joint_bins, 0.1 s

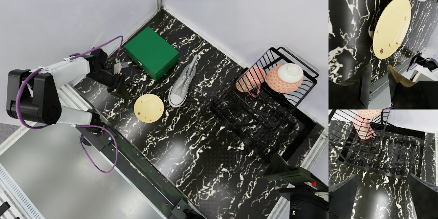R joints -3 62 73 -32 -14 -4, 335 -284 346, 92 19 -34, 20 -98 -2, 84. L joints 31 85 41 -50 48 10, 203 289 68, 35 -66 -67, 24 -62 74, 27. Camera 149 -5 763, 18 16 -97, 67 -74 0

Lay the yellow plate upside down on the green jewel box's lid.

128 128 128 128 128 128 255 128 127 128 128 128 128 79
